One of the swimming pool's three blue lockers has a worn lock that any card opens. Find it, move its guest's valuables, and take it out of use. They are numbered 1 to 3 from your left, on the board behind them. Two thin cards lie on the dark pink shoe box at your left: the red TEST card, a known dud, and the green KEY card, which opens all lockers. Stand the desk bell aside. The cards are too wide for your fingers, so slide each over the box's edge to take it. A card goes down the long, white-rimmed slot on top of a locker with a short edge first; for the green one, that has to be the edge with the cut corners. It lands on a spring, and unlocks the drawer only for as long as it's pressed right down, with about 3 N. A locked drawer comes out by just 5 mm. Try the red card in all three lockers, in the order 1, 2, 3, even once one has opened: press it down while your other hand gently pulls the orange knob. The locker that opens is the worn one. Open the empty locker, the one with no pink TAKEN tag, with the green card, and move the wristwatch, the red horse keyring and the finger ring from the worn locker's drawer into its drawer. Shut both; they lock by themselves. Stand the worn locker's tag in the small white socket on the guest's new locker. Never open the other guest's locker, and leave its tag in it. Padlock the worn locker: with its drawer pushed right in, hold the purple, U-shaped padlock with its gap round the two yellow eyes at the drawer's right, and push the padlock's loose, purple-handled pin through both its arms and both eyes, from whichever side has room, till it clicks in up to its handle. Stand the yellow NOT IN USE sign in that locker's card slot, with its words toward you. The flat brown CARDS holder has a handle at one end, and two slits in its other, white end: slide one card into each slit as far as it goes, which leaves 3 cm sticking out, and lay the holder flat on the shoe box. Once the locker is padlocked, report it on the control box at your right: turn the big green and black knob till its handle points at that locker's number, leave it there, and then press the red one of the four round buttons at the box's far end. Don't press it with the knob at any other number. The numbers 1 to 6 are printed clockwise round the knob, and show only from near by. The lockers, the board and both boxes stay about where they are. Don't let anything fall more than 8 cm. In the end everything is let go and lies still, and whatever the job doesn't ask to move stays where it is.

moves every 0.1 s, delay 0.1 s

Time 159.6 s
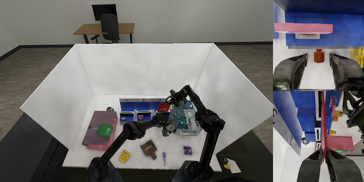C546 R550690398436577497503499400003 L549743379508596526599490505044

hold
hold
R499496500
R499491501500501500498
R495491501500503500498 L500500500500500501464
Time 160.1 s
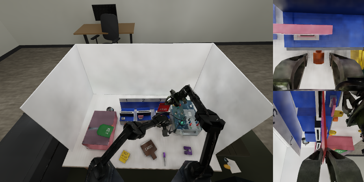C546 R550690398436577497503499400003 L549743379509596526599490505044

R493491502501505500498 L500501499500500501464
R492491502501506500498 L498500500500501500477
R490490500501506500498 L495500500500502500486
R489490500502504500498 L492500499500503501486
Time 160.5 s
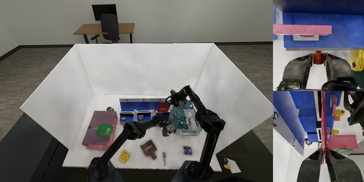C546 R549690399436577501495497400003 L549743379509596526599490504022

R490491499502503500498 L490500499500503501486
R492493498 L488500499500504501490
R495495498 L486499500500504501490
R495495499 L484500501500504502490
